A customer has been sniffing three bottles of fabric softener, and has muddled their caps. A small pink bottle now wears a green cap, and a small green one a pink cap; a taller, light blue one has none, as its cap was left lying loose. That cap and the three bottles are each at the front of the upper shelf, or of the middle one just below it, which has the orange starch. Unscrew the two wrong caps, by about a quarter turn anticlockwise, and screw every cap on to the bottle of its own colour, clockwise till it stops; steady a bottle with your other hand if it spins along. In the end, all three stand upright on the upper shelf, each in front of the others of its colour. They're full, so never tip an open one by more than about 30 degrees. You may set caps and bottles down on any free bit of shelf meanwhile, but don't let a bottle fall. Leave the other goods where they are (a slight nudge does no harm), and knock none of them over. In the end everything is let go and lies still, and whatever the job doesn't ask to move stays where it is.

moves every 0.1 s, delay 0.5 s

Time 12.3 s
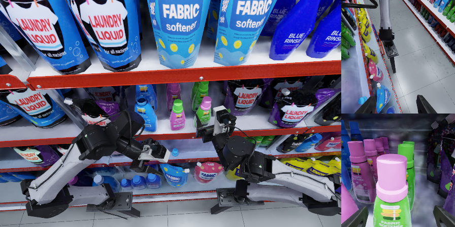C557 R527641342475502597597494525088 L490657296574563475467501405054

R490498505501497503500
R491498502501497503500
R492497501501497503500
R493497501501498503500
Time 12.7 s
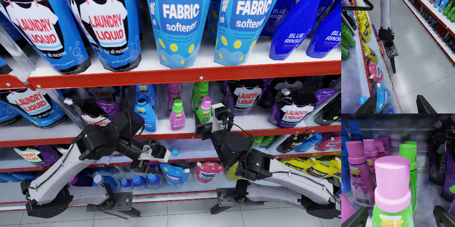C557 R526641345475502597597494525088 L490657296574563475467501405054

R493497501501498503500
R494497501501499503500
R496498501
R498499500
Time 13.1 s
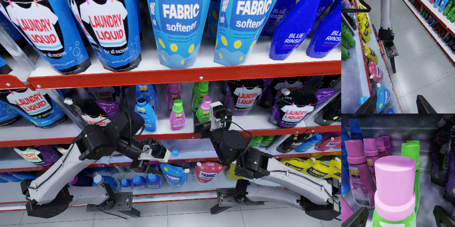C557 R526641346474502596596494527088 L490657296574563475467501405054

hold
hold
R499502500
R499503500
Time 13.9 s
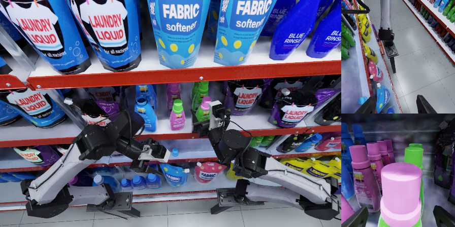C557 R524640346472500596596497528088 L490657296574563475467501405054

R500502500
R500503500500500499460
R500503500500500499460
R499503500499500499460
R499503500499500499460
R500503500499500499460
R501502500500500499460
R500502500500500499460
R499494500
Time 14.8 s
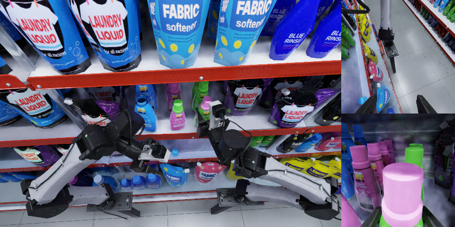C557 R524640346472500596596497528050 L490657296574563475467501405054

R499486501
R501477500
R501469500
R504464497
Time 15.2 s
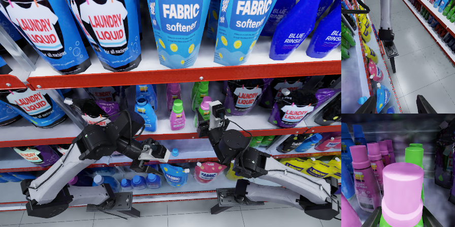C557 R524640346472500596596497528049 L490657296574563475467501405054

R507461495502500504490
R508468495502500505490
R506476497502500504490
R505484497501500503490
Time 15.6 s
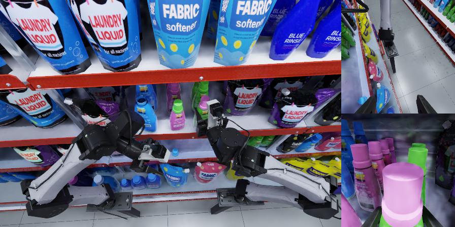C557 R522640347472504596596493528049 L490657296574563475467501405054

R504484497502500504490
R505482497502500505490
R505480497503500506490
R505481497502500505490
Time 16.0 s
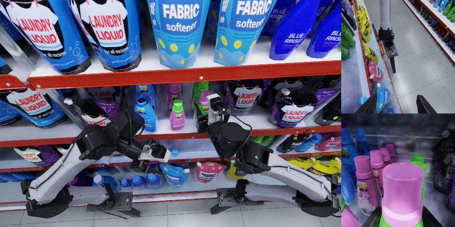C557 R522634347472503596596493528049 L490657296574563475467501405054

R504487498502500504490
R503493498
R501498499
R501498500
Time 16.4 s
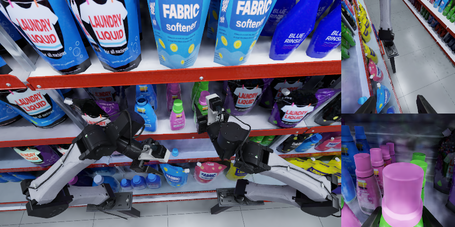C557 R523633347472504596596493528049 L490657296574563475467501405054

R502499500
R502498500
R502499500
R502499500
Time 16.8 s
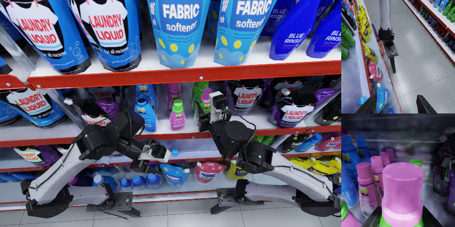C557 R523630346471502596596495529049 L490657296574563475467501405054

R502499500
hold
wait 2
R500502501
R500503501
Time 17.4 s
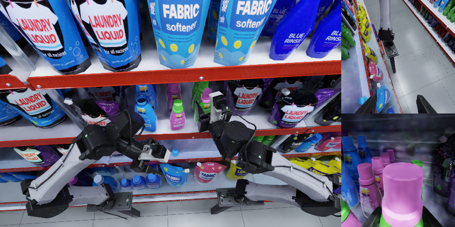C557 R523630346471501596596496529049 L490657296574563475467501405054

R499503501
R501503491
R503503481
R506501472
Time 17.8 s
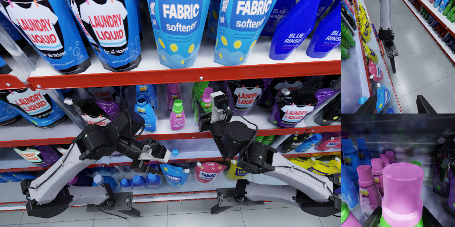C557 R523629346472500596596497528049 L490657296574563475467501405053

R511501469
R514503469499504497490
R514506469499505495490
R508512469499500494490
R503518470500495492490
R495524476501488492490
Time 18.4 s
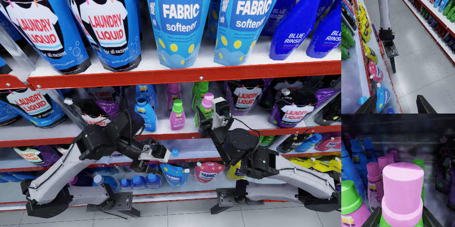C557 R523628338468499595595500532049 L490657296574563475467501405053

R488526482502483492490
R480530485502478492490
R472532482502473493490
R467535479501469493490
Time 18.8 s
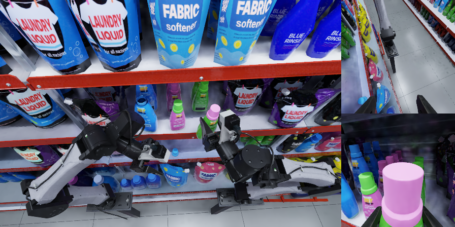C557 R525628326463499593593503537049 L490657296574563475467501405053

R465538477501468494490
R466537476500467496490
R465537474500467496490
R467532473499467499490
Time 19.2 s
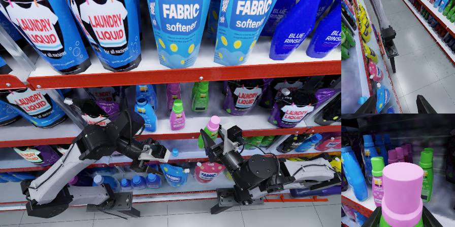C557 R523636321449499586586501551049 L490657296574563475467501405053

R469527471499467501490
R472523470498467502490
R474520468499468503490
R477517467499468504490
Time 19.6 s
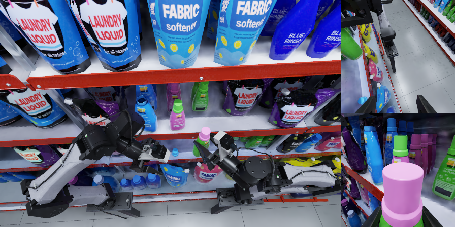C557 R517648317430502571571495570049 L490657296574563475467501405053

R478516466499467504490
R481514467499468505490
R482512466499467506490
R483509464500466506490
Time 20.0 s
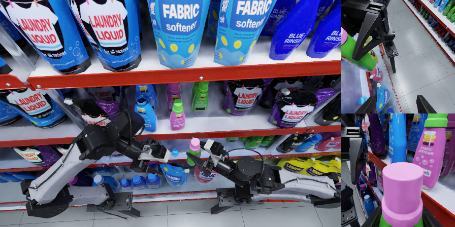C557 R510660312415505552552494585049 L490657296574563475467501405053

R484507464500465506490
R484502464501465507490
R483504467501466505490
R487502472501472504490
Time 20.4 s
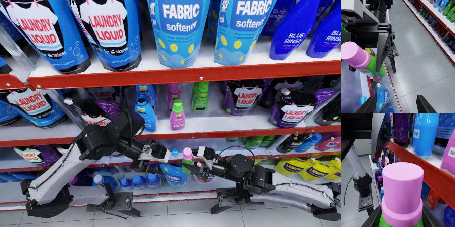C557 R505670306405508529529496596049 L490657296574563475467501405053

R489498476501475504490
R491495479502478505490
R491496482502480505490
R492497485502483504490
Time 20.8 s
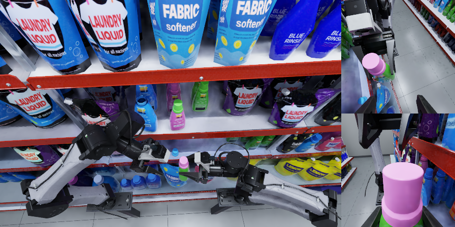C557 R501675299400506503503499600049 L490657296574563475467501405053

R493498488501484503490
R494498490501485502490
R494496491502486503490
R494495490502487503490
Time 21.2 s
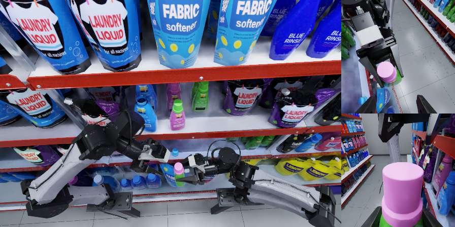C557 R497676294401504484484500599049 L490657296574563475467501405053

R496492492502489503490
R498490494502492503490
R499488496503494503490
R499488498503496503490
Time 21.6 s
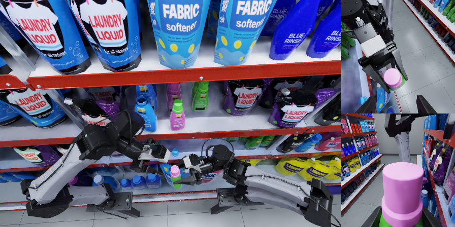C557 R495679292404504473473501596049 L490657296574563475467501405053

R499489499503496503490
R499489499502496503490
R499491499502497502490
R499495499
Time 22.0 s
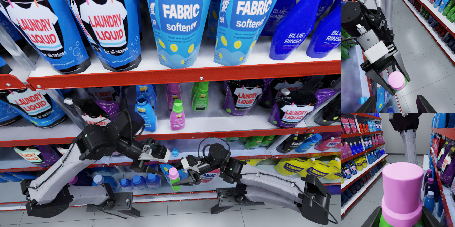C557 R494680290406504467467502594049 L490657296574563475467501405053

hold
hold
R500503500
R500502501
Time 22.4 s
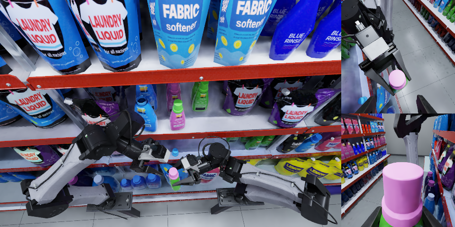C557 R494677290406502465465499594049 L490657296574563475467501405053

R500502501
R500502501
R500502501
R500502501
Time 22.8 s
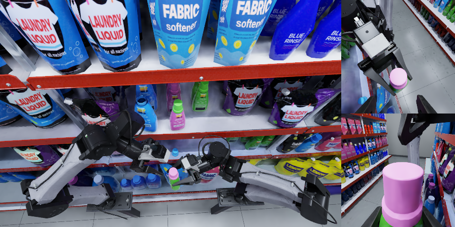C557 R494676290407502464464498593049 L490657296574563475467501405053

R500502500
R500502500
R500502500 L506506498
R500502500 L512512495499500502500
L517517495
L518518499499497501500
L518515503500496500500
L515509505501496499500
L514506505501496498500
L513507505501497498500
L513509504500497499500
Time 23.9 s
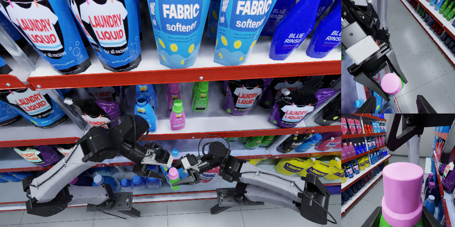C557 R494676290407502464463498593049 L493661292571565471464498407053

L513508503501497499500
L513508503501497499500
L513509504501497499500
L510508505500497499500
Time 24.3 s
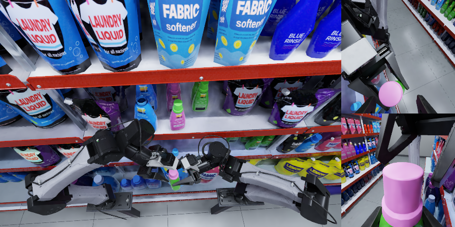C557 R494677290407503464463499593049 L496663292571565472465498406053

L509506506500497499500
L507504506
L506504505
L506504505
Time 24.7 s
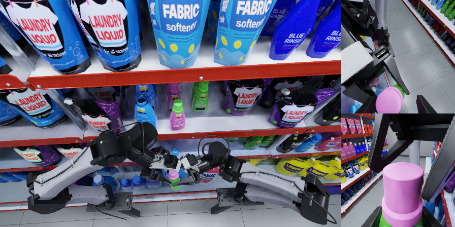C557 R494677290407503464463499593049 L498665291571565472465498406053

L506504505
L505504504
L503502503
L502501502
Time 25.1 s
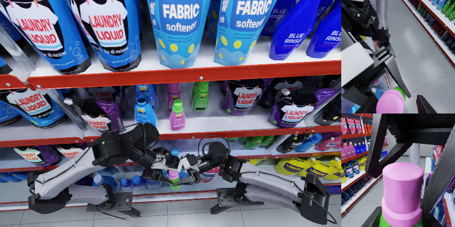C557 R494677290407503464463499593049 L499665291571564472465498406053

hold
hold
hold
hold
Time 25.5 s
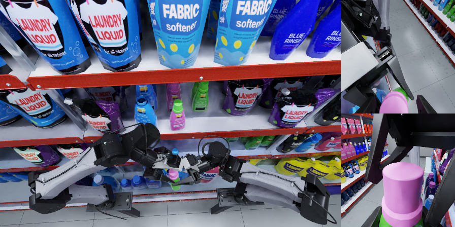C557 R494677290407503464463499593049 L500666292572564474467498406053

L499501499500500501460
L499501499500500501460
L499500499500500501465
L499500499500500500471
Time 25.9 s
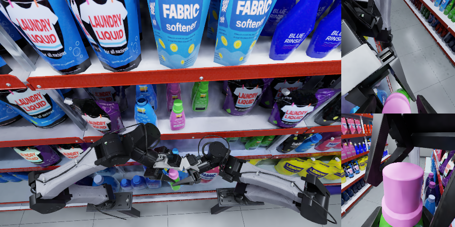C557 R494677290407503464463499593049 L500666292573564474467499405053

L499500499500500500471
L499500499500500500471
R500500501500507501490 L499500500500493500490
R499500502499514501490 L499500500500486500490
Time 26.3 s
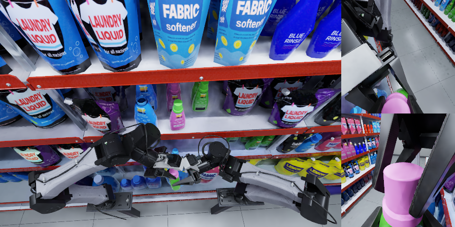C557 R494677290407503464463499593049 L500666292572564474468499405030

R499500504499522501490 L499499502501480500490
R498498508499526501490 L498497506501475500490
R498498514499529501490 L498496511501472500490
R497500518499531500490 L497498514501470500490
R497500520498532500490 L497498515502469500490
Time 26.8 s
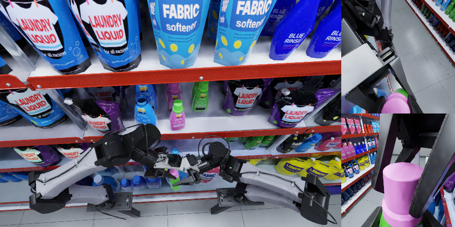C557 R494677289406503466466499594049 L501667291573565477471498404030

R498500520498532500490 L497497516502469499490
R500498522498533502490 L498495517503468498490
R501498524499534502490 L499495519503467498490
R502497524499534502490 L499494519503467497490
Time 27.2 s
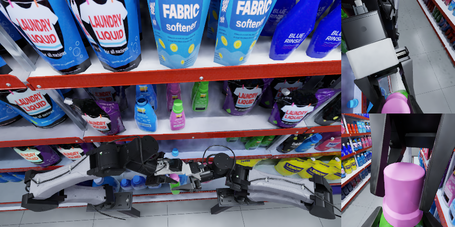C557 R493677287401503485485498599049 L501666289575565490489498401030

R502497524498535503490 L499494519502467497490
R502494524498535504490 L498493519502467498490
R502491523498535505490 L497490518503468497490
R503485521498527507490 L499485516503475495490
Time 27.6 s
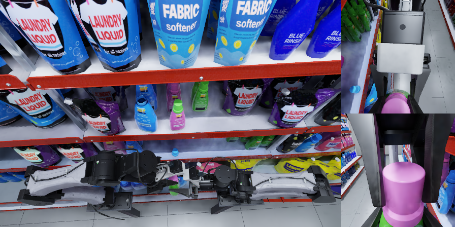C557 R493678287400505508507497600049 L500667289574567509512500401030

R504481518497519508490 L500481514502483493490
R503482514497512508490 L501478512501489492490
R502482510497508507490 L501478509501493493490
R501485508497506506490 L500478507501496495490
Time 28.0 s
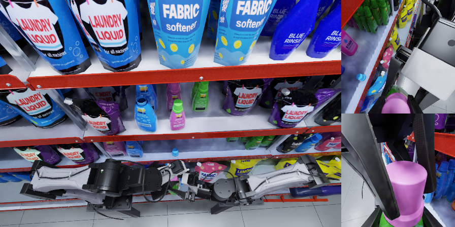C557 R493681290406508533533494594049 L500670290566569529537503407030

R501487507497506505490 L500478505501497496490
R501491505498505505490 L500477504501498496490
R500495504498504503490 L499478503500498497490
R500499504 L497480502
